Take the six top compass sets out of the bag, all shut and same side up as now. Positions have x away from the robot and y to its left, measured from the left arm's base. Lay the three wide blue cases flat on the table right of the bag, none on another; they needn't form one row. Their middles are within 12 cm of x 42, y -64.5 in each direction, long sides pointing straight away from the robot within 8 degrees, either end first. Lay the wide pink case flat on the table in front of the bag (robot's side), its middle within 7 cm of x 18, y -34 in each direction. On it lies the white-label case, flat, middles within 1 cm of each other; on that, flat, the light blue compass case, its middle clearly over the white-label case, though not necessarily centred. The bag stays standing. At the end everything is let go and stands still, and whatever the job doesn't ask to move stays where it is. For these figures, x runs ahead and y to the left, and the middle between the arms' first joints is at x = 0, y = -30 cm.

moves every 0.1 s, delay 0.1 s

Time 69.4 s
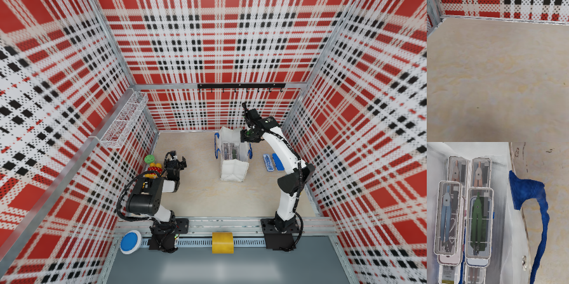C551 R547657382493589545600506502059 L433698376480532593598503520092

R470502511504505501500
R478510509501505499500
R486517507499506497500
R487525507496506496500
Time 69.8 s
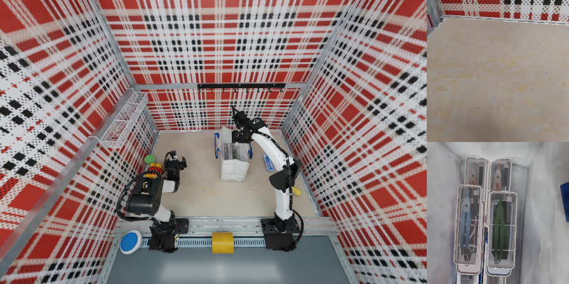C551 R537662384494590544600505501059 L433698376480532593598503520092

R489520506498505496500
R490523504499503497500
R494525503500503498500
R494531505500504498500
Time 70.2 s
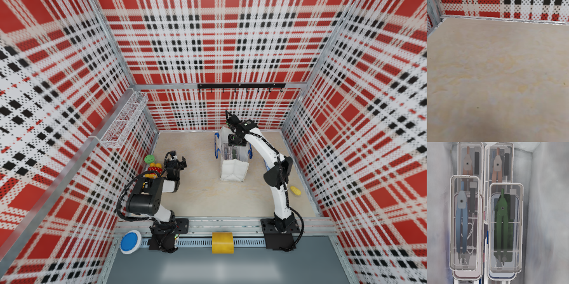C551 R534673384500593536600500499059 L433698376480532593598503520092

R494518507503503500500
R494517510507503501500
R497522510507502502500
R500523509507502502500
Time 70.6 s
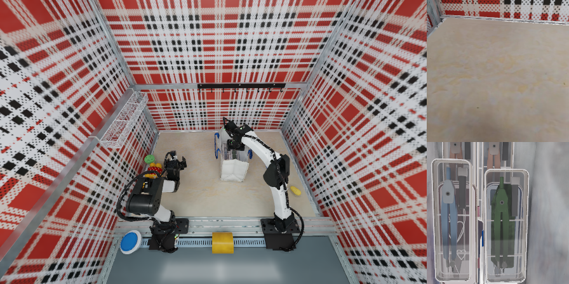C551 R534686383504595530600496499059 L433698376480532593598503520092

R499509512510502504500
R495489516513502506500
R496483516514502506500
R498483516513502505500
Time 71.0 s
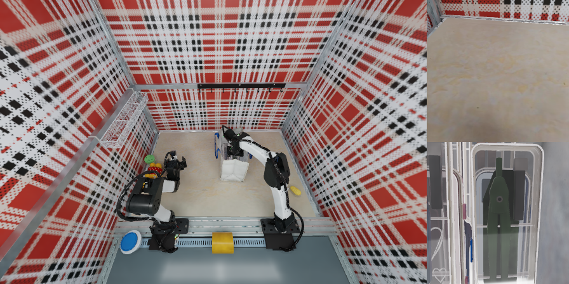C551 R535698382505596527600495499059 L433698376480532593598503520092

R501487514511502504500
R502489514509502503500
R503488514509502503500
R503488513509501503500
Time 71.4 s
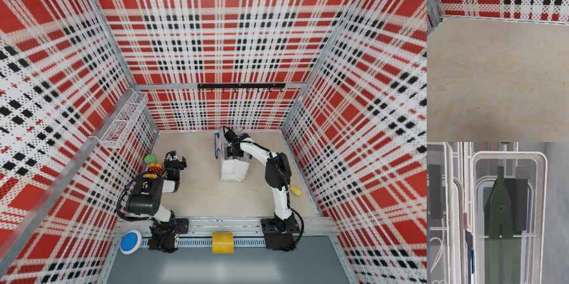C551 R535700383504595530600497498059 L433698376480532593598503520092

R502489511508501502500
R502487511508501502500
R500483512509501503500
R501483511508501503500
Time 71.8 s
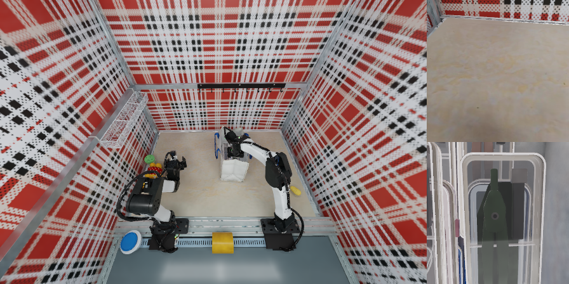C551 R536703384504595530600497497059 L433698376480532593598503520092

R501482510508501502500
R499481510508501503500
R499480509507501502500
R499480508507501502500
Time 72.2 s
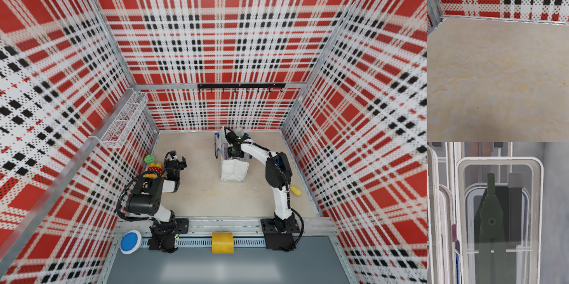C551 R536704384504595531600497497059 L433698376480532593598503520092

R499480508507501502500
R499481508507500502500
R500484507506501502500
R500491505504500501500
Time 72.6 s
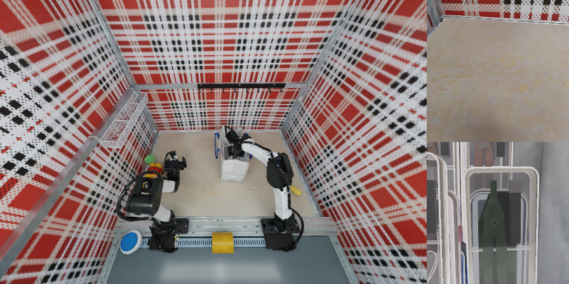C551 R536700385502594535600499497059 L433698376480532593598503520092

R501499503
R501503501
R501504500
R501504499
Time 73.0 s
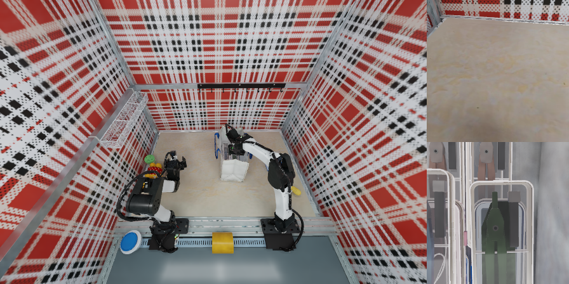C551 R536698387501593538600500497059 L433698376480532593598503520092

R501504499
R500504499
R500504499
R500504499
R500504499
R500503499
R500503499
R500503499
R503508502
R505511504499499500500
R505510504
R503512504
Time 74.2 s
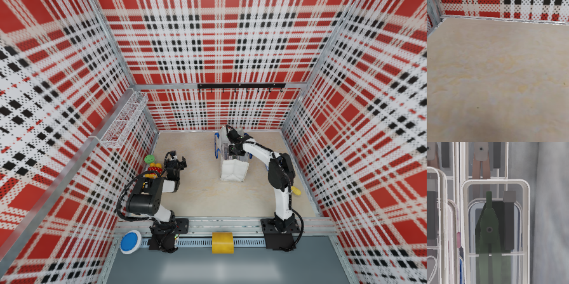C551 R538700387502593537600499497059 L433698376480532593598503520092

R499514503
R497515502
R497514502
R497515502
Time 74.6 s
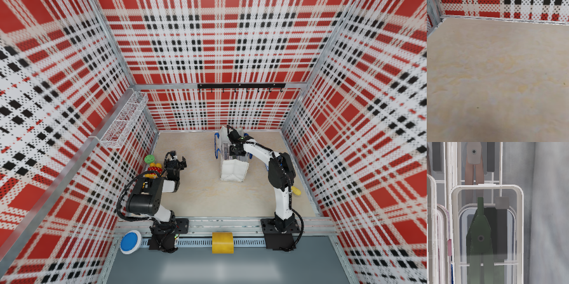C551 R538702388502592538600499497059 L433698376480532593598503520092

R497515502
R498516502
R498515501
R498512501
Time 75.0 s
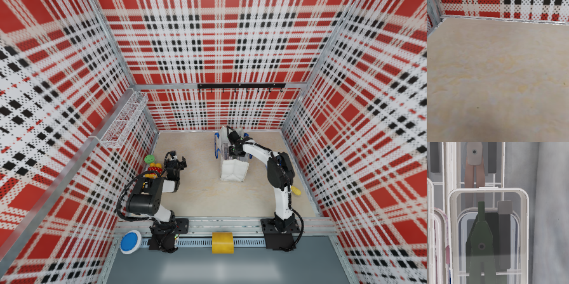C551 R538704388502592538600499497059 L433698376480532593598503520092

R497509500
R497507500
R498507500
R498507499
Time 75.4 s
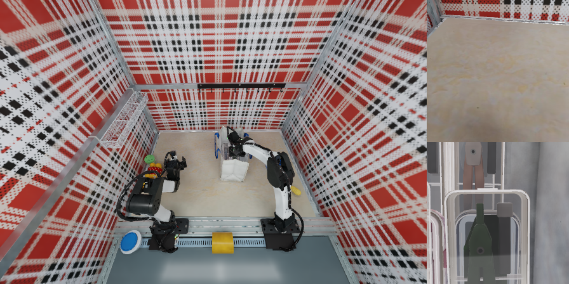C551 R538705389502592538600499497059 L433698376480532593598503520092

R498506499
R498504499
hold
hold
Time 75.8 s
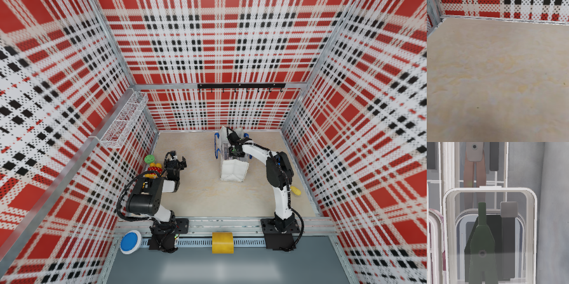C551 R538707388501593537600499498059 L433698376480532593598503520092

hold
hold
R500500500500500500480
R500500500500500500480
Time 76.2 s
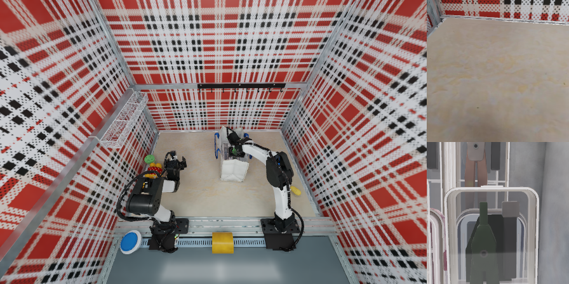C551 R538707388501593537600500498055 L433698376480532593598503520092

R500500500500500499489
R500500500500500499491
R500500500500500499491
R500500500500500499491
R499492499
R498485499
R498478498
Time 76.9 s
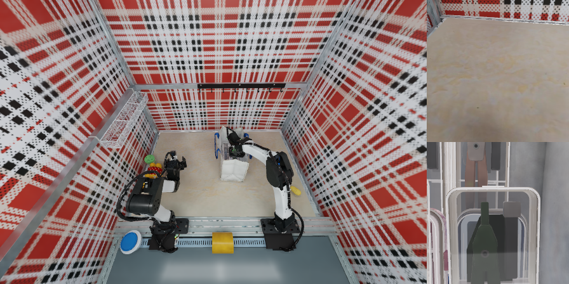C551 R538707388501593536600499498049 L433698376480532593598503520092

R498471499
R498476499
R499482498
R500488497
